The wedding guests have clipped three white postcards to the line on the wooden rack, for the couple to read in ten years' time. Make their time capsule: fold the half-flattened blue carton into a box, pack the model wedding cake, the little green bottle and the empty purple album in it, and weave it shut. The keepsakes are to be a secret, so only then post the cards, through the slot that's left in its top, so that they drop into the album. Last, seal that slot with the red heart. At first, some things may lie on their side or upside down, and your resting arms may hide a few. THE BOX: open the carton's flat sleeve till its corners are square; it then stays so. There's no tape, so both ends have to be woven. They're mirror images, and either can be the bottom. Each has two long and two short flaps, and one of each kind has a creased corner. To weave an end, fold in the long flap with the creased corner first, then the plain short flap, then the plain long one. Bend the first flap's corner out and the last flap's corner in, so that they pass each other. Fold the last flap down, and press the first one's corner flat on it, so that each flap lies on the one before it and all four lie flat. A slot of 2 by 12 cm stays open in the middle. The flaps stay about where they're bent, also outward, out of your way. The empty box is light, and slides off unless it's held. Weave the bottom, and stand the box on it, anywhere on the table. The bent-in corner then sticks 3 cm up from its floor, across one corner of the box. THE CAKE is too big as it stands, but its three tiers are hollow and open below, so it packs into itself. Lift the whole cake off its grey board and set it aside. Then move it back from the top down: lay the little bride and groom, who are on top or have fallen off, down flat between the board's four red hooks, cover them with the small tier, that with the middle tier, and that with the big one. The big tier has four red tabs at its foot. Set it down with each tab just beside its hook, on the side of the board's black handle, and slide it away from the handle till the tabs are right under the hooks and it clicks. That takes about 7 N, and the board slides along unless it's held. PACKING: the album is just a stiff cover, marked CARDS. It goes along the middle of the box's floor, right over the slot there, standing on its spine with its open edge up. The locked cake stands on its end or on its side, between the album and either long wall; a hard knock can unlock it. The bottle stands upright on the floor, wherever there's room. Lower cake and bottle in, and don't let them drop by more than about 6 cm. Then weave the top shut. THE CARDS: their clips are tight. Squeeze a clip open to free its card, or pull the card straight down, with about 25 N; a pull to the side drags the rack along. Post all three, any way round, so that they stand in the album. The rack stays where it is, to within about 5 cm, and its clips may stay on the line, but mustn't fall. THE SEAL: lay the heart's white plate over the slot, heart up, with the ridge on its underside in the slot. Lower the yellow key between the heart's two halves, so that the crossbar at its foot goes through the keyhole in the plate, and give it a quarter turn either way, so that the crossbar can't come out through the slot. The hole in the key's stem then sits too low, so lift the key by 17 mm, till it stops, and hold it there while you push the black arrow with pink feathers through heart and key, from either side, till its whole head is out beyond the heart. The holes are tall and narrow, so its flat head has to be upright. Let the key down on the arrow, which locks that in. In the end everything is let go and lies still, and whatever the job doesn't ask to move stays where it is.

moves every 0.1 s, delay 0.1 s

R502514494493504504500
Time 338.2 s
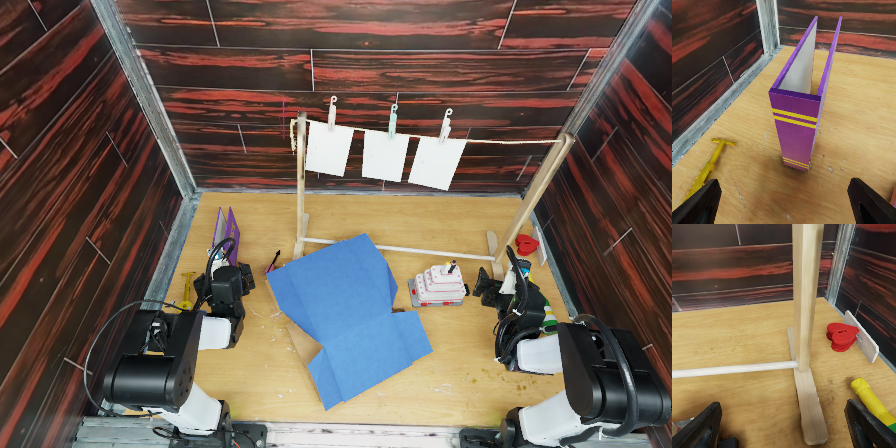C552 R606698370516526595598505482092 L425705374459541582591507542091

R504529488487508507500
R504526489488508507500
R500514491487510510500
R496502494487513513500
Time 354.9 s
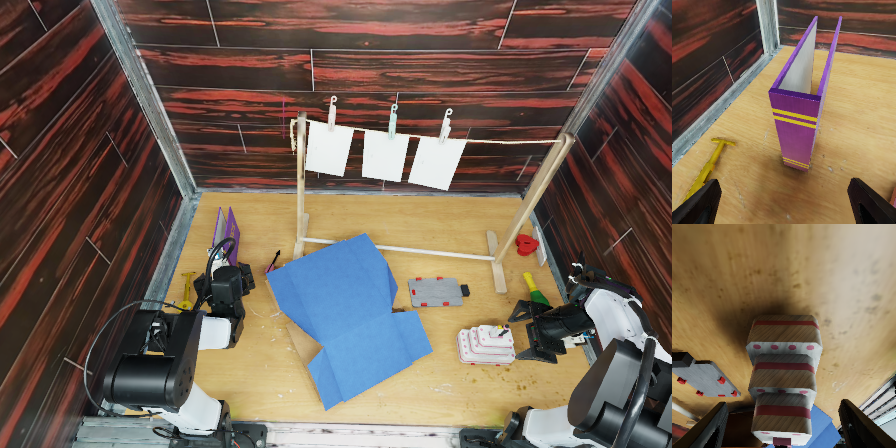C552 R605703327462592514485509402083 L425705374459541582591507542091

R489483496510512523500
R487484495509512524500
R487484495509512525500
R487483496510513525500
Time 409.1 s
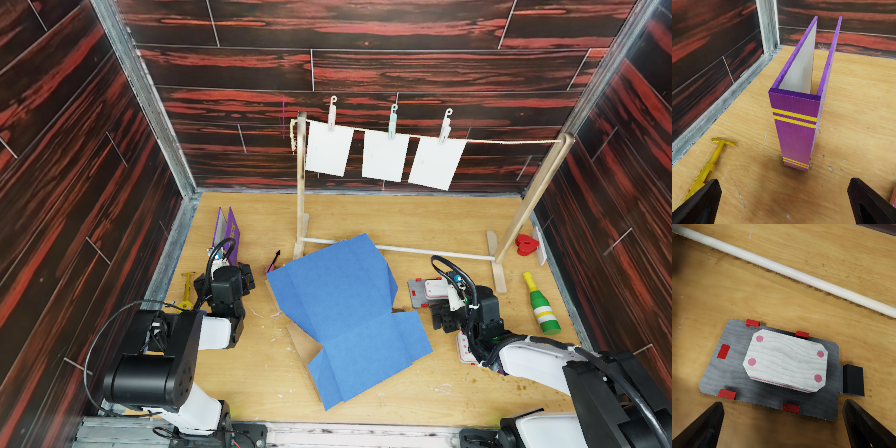C552 R573713355482568571594490534089 L425705374459541582591507541091

R506480488493479490500
R507480488494479490500
R508480487493479490495
R509480487493479489495
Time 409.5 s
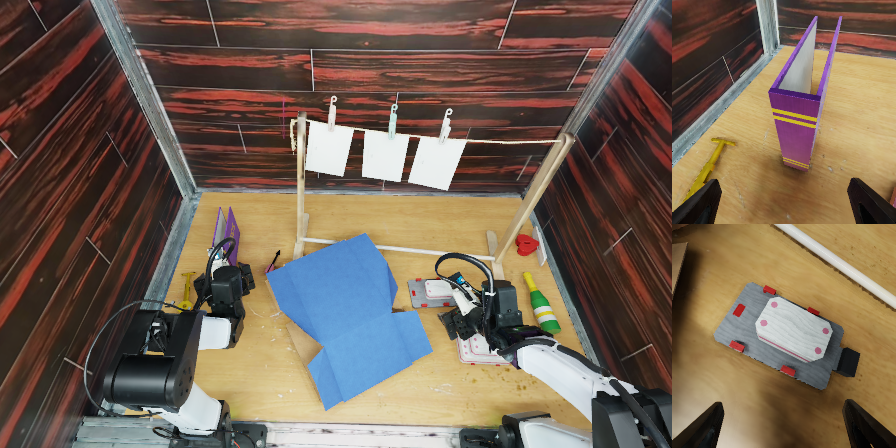C552 R576711349476577559585487551087 L425705374459541582591507541091

R509478488494479489495
R510478488494479489500
R511479487494479489500
R512479488494479488500
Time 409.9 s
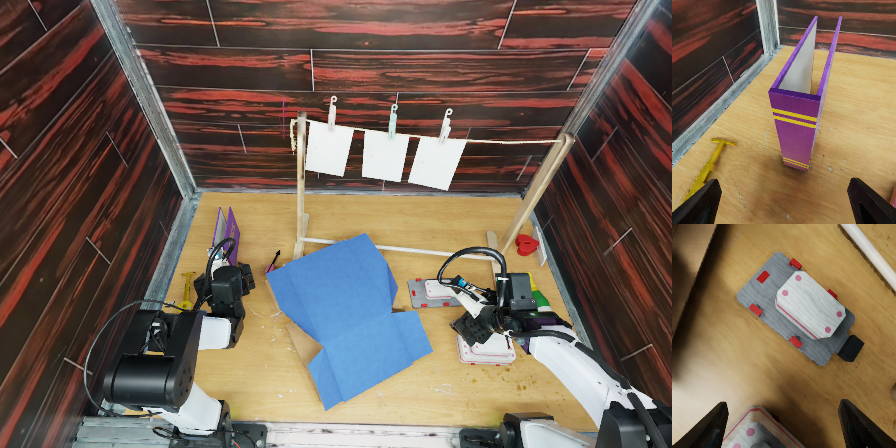C552 R579706343474586543571487569082 L425705374459541582591507541091

R512481488493480488500
R513483488493480488500
R515486488492480487500
R516487488492480487500
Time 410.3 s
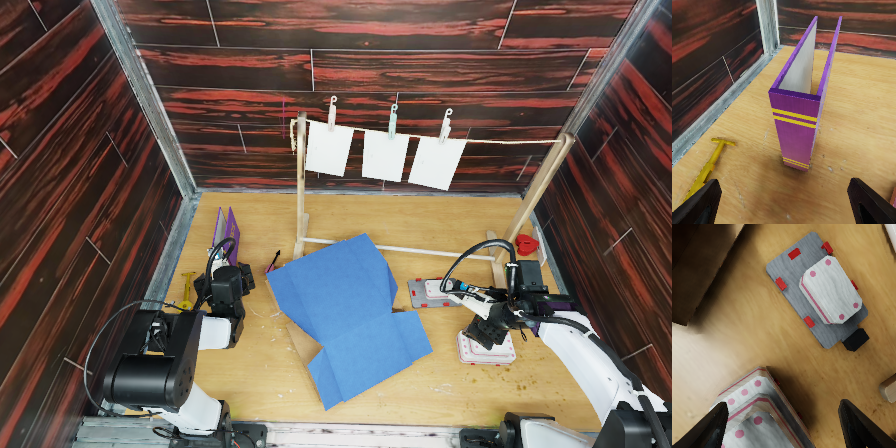C552 R582702337475593528553489584082 L425705374459541582591507541091

R518488488492480486500
R520489489492481485500
R521490488492481484500
R522491489491481484500
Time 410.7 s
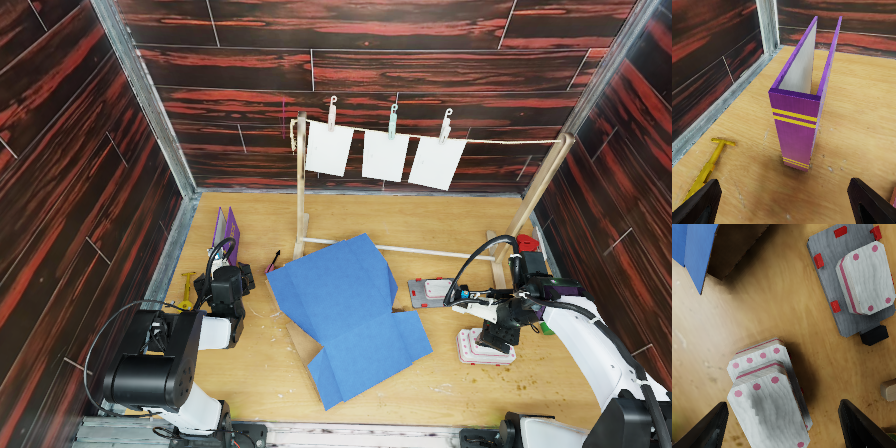C552 R585699331480597512533495594082 L425705374459541582591507541091

R522492490492482484500
R521493491493484485500
R519493494495487487500
R516497501498490489500
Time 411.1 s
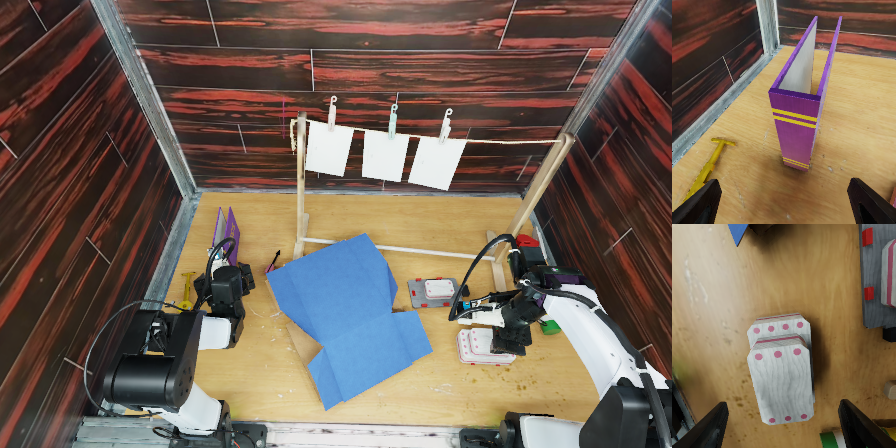C552 R589698326490600499516502599082 L425705374459541582591507541091

R514500508501492490500
R512502512502494491500
R509502511502496493500
R507503509502498495500
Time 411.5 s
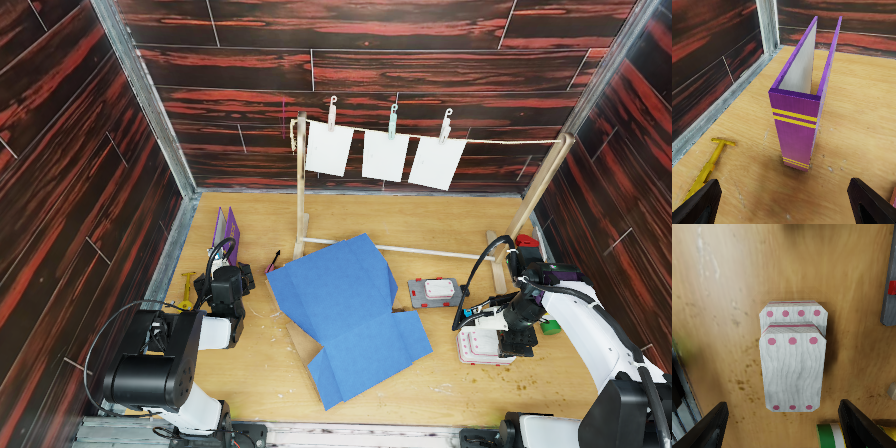C552 R591699325495600495508506600082 L425705374459541582591507541091

R506503507502499496500
R505502508503500496500
R505502508503500496500
R505502508503501496500
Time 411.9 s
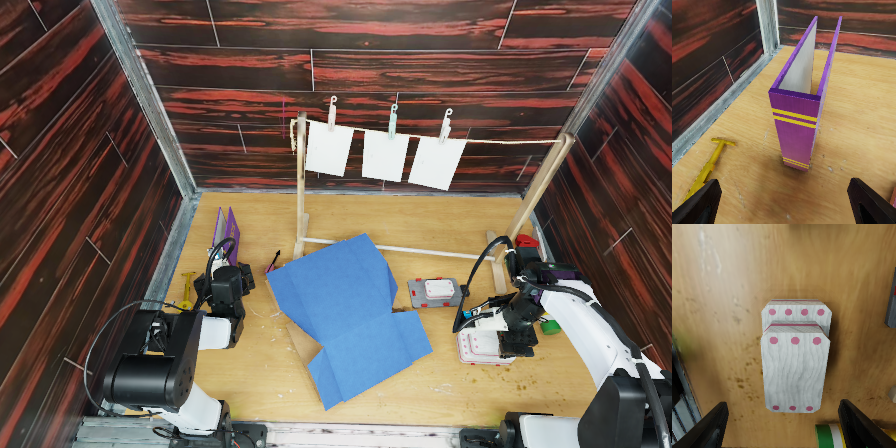C552 R592700324496600494507506600082 L425705374459541582591507541091

R505502508503501496500
R505502508503501496500
R505501509503501497500
R505501508503502497500
R503501506502502498500
R502500504
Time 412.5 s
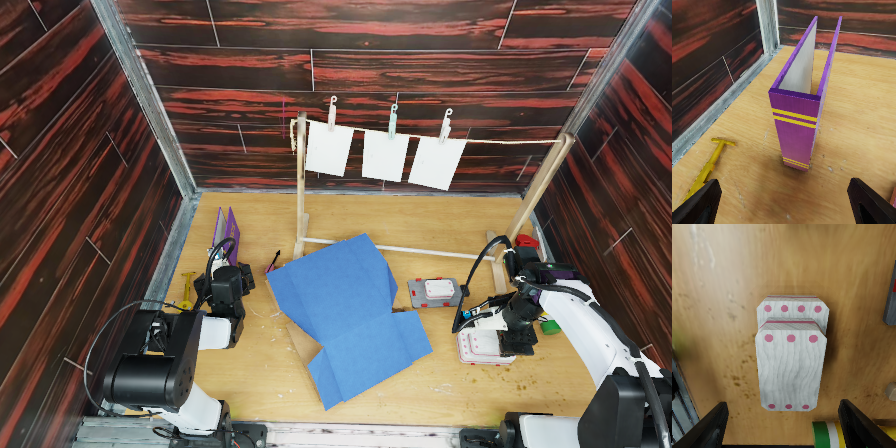C552 R593700326499600496506504600082 L425705374459541582591507541091

R501500502
hold
hold
hold
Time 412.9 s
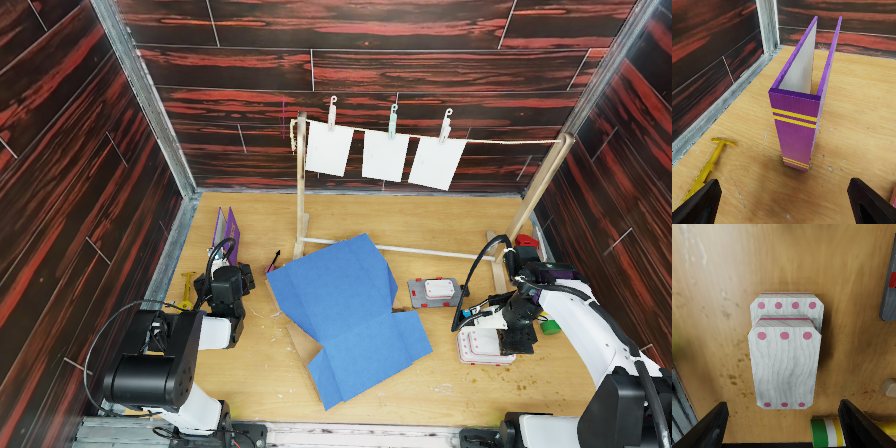C552 R593700326500600497508503600082 L425705374459541582591507541091

R497510501501500500500
R495517501502501499500
R495521501
R497519503
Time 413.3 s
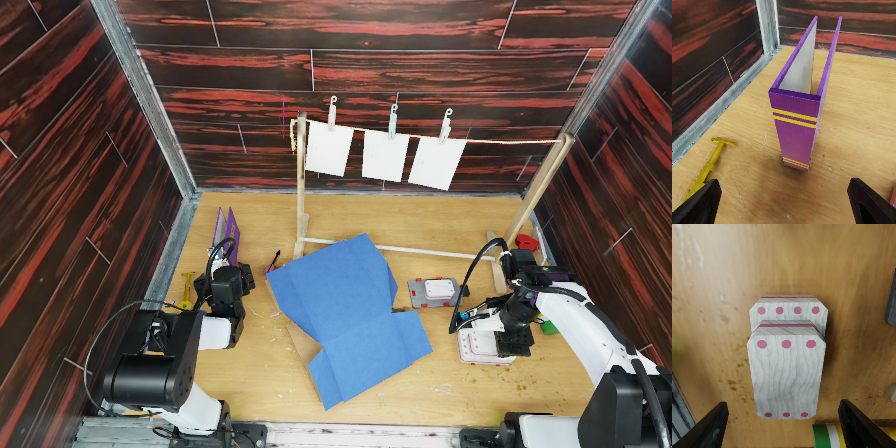C552 R592704325500600496508504600082 L425705374459541582591507541091

R499515505503501500500
R500513505
R499511504
R499510503
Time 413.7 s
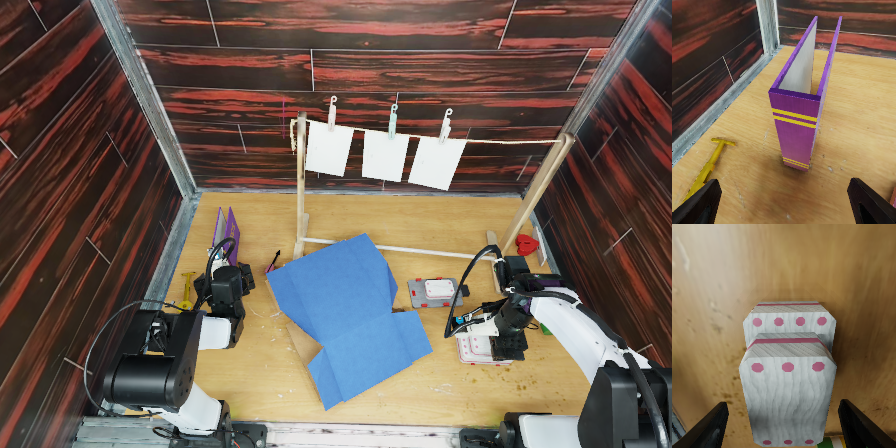C552 R592709326500600498509502600082 L425705374459541582591507541091

R500510502
R500510502
R500509502
R500507501
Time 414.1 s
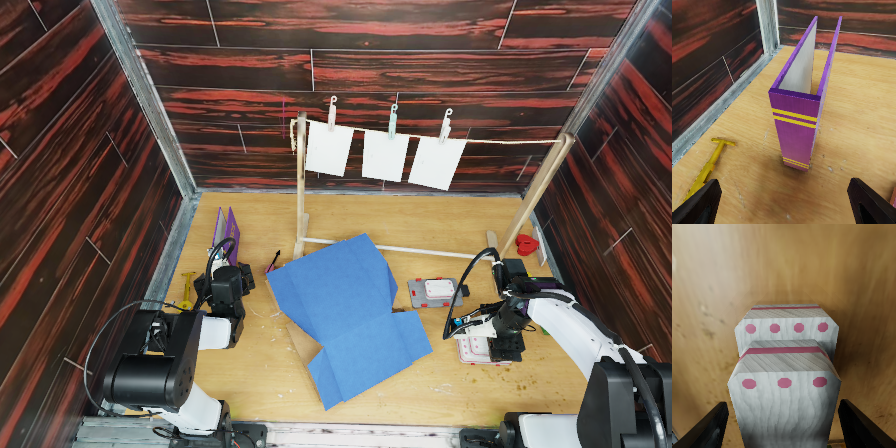C552 R592712327500600498509502600082 L425705374459541582591507541091

R500504501
hold
hold
hold
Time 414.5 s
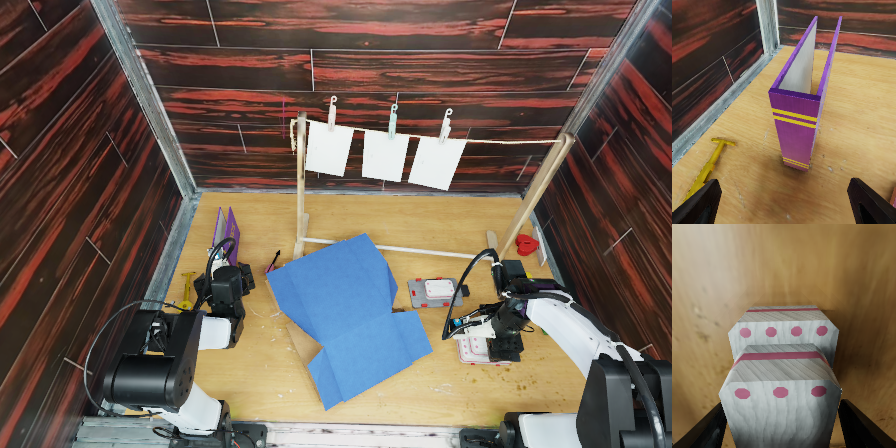C552 R592712327500600499509501600082 L425705374459541582591507541091

R500501499499498500500
R500501499499498500495
R500501499500498500495
R500500499500498500494
R500499499500499500494
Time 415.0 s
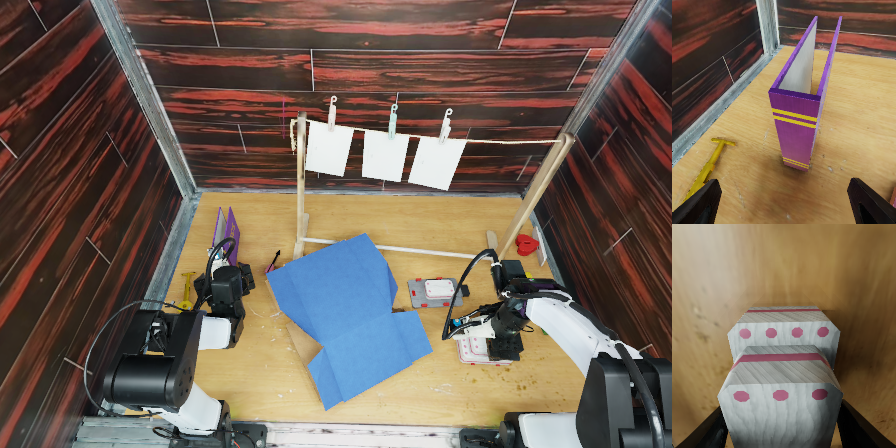C552 R592713327500600498508502600076 L425705374459541582591507541091

R500498500500499500494
R500498500500499500494
R500498500501500500494
R500498500500500500494
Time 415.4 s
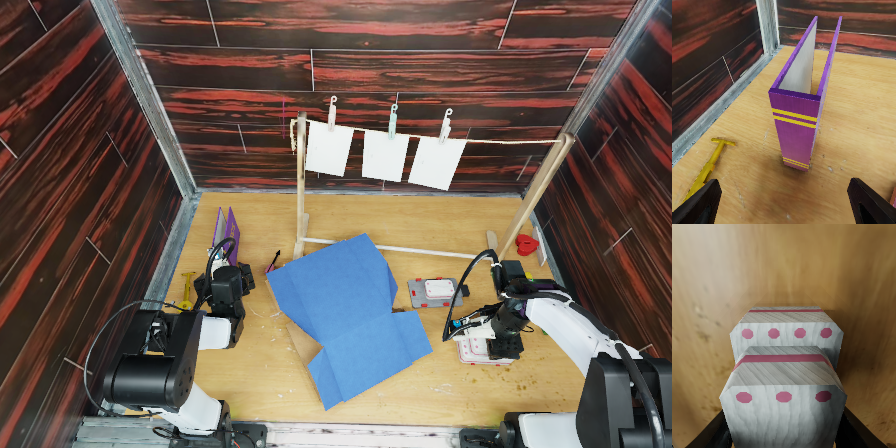C552 R592713327500600498507502600067 L425705374459541582591507541091

R500499500500500500494
R500499500500500500494
R500499500500500500494
R500499500500500500494
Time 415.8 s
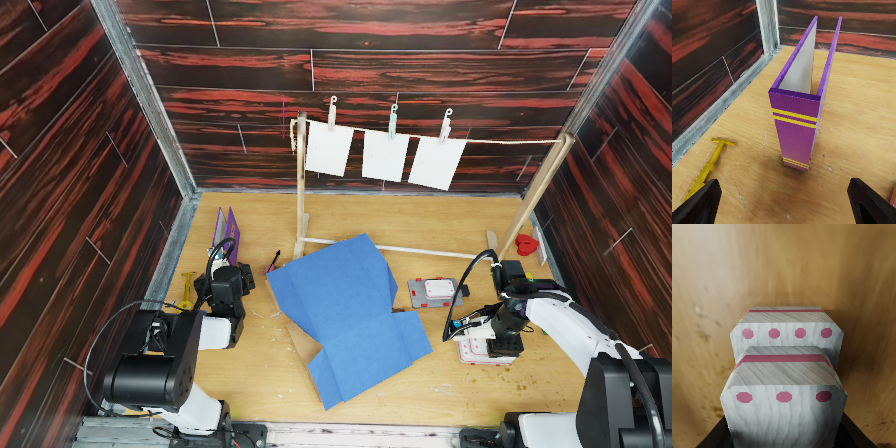C552 R592713327500600498507502600058 L425705374459541582591507541091

R500499501501500500494
R500499501501500500494
R500499501501500500495
R500499501501500500507
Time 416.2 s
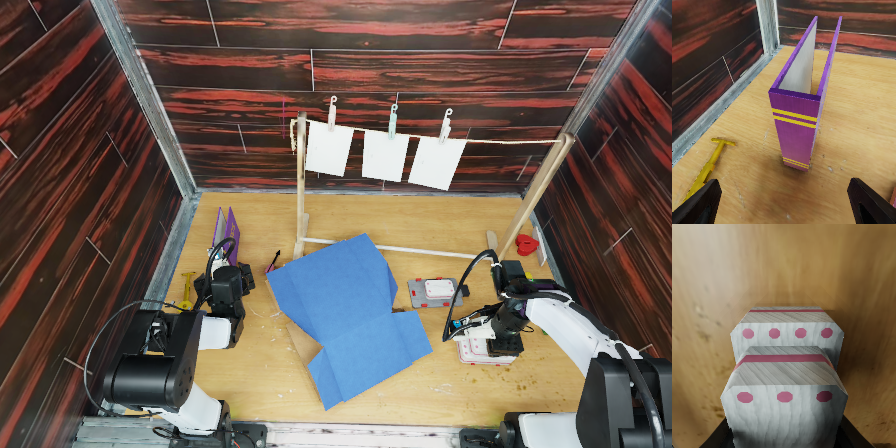C552 R592713327500600498507502600057 L425705374459541582591507541091

hold
hold
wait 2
R500494495497500500500
R500488489495500500500
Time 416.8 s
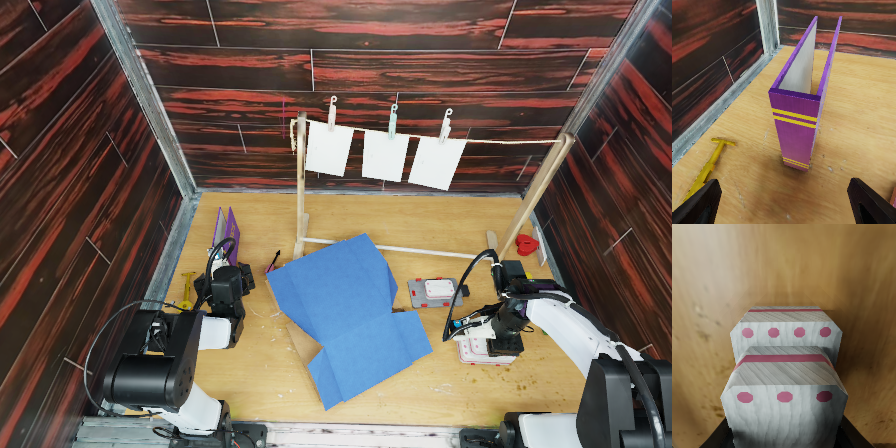C552 R592713326500600498507502600057 L425705374459541582591507541091

R495479502497500500500
R491473518500501500500
R486477532501500500500
R483487536499500501500
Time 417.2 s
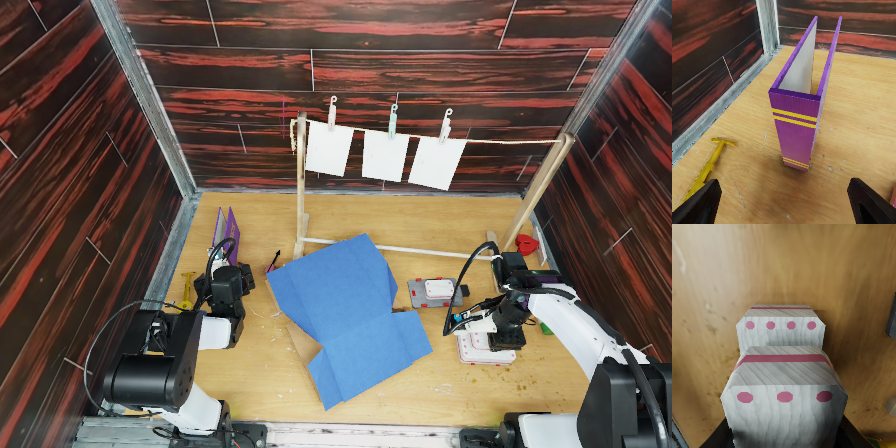C552 R590704331500600500505500600057 L425705374459541582591507541091

R482496535497500501500
R481500535496500501500
R479501537497499501500
R479503537497499501500
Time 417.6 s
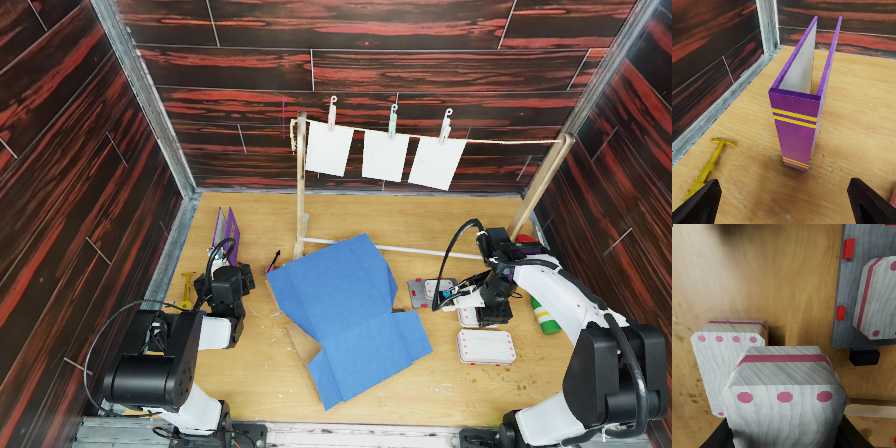C552 R584703344500600499502501600057 L425705374459541582591507541091

R478505537497499501500
R479506535496499501500
R480506532496499501500
R485506521496500500500
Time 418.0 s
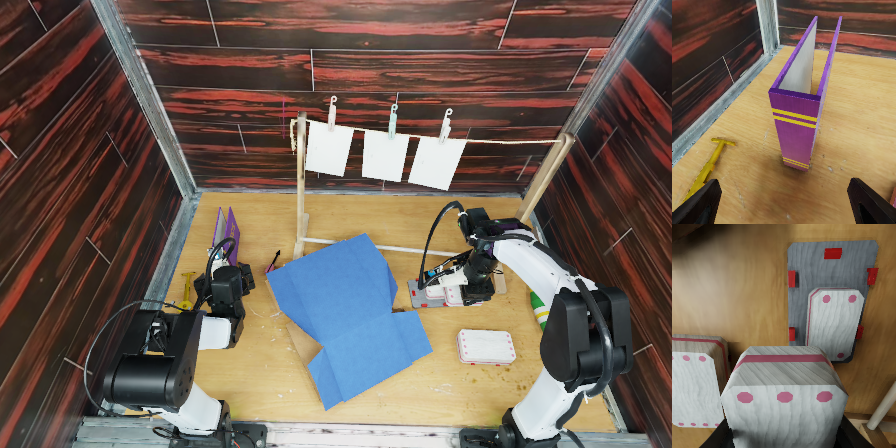C552 R578703357500600499499501600057 L425705374459541582591507541091

R488508515497500501500
R490509512
R490510514498501501500
R490511514
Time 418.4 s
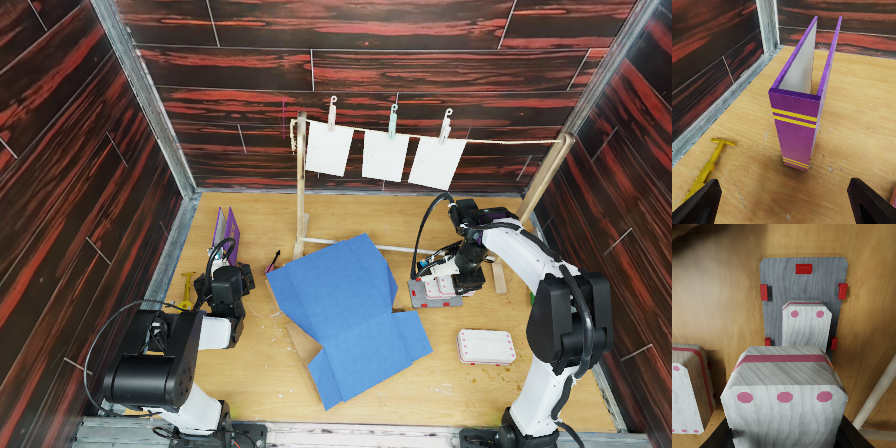C552 R576704363500600498498502600057 L425705374459541582591507541091

R491510512499500501500
R492509511
R493509510
R493508510500501501500
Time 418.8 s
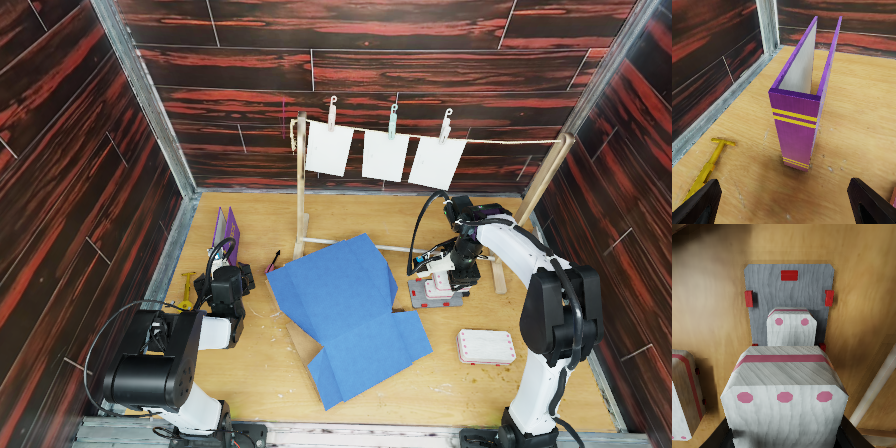C552 R575705366500600499497501600057 L425705374459541582591507541091

R493511507499501501500
R493513505498501501500
R494513505
R495511505
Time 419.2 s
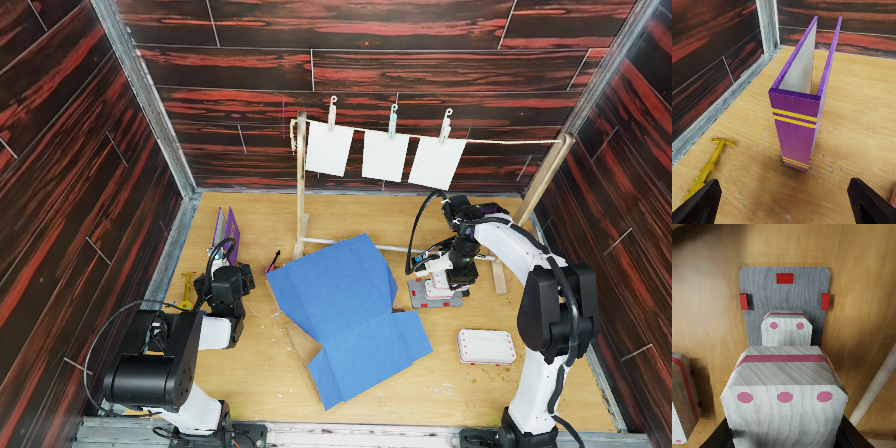C552 R574706366500600498497502600057 L425705374459541582591507541091

R495508505
R495507505
R495507505
R495506504
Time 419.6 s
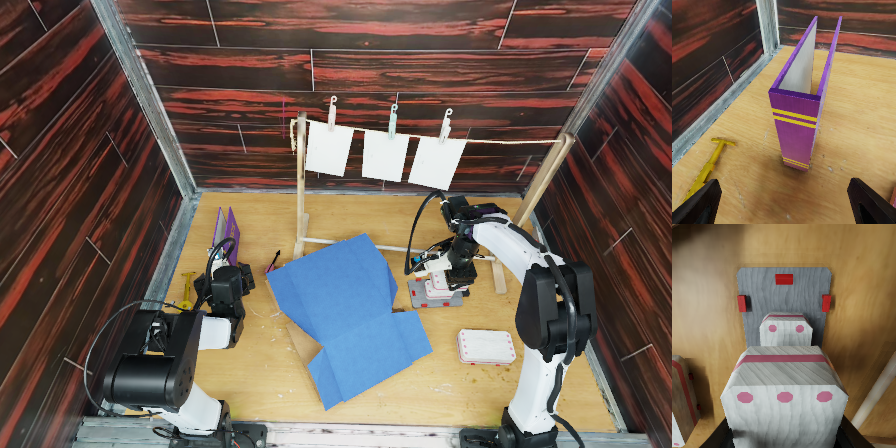C552 R574707367500600497497503600057 L425705374459541582591507541091

R496504503
R498501501
hold
hold
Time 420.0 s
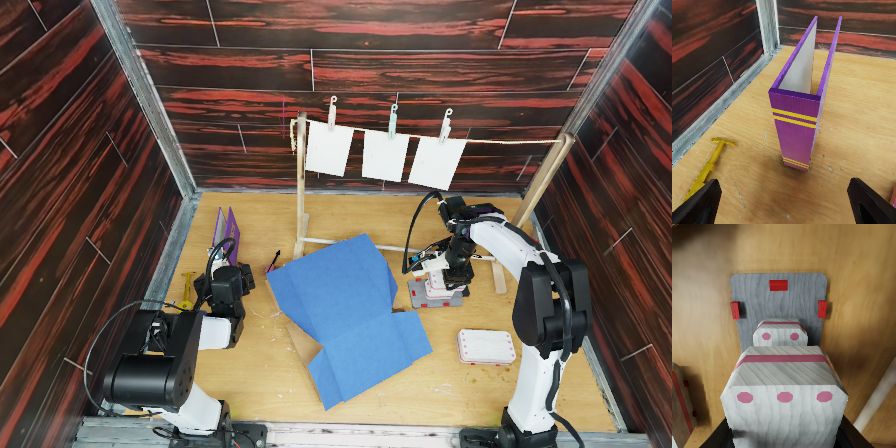C552 R573708367499600497498503600057 L425705374459541582591507541091

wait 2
R498503502501501499500
R495506504503502499500
R496506504503502499500
R496509500
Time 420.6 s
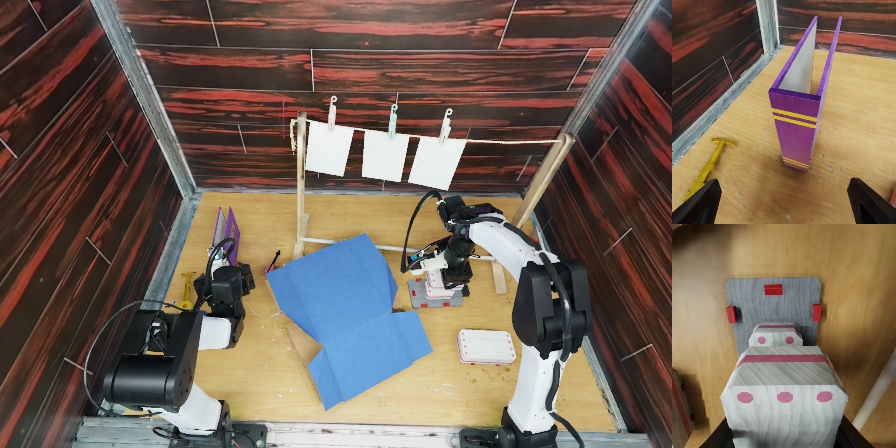C552 R571708369498600500499500600057 L425705374459541582591507541091

R499511496499500498500
R499513494498500497500
R499513494498499497500
R501514492497499497500
